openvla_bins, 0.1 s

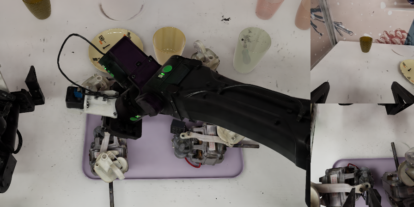R -102 42 650, -57 36 74, 1 -90 44, 18. L -324 -66 700, -14 -80 58, 99 -13 6, 91. Camera 728, 0 -44 -90

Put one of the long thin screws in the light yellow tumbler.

128 129 129 128 128 128 48 128 128 128 128 128 128 255
